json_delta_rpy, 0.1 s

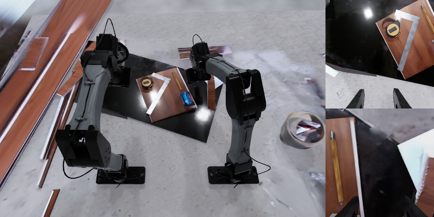R 459 -105 69, 39 8 -92, 23 -97 1, 60. L 318 212 236, 40 -6 -91, -13 -99 1, 41. Camera -165 38 874, 49 2 -87, 0 -100 -2

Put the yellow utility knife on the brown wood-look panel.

{"right": {"position": {"x": -2.4, "y": -14.2, "z": -0.3}, "rotation": {"roll": -0.2, "pitch": 1.1, "yaw": -0.6}}, "left": {"grip": 0.46}}
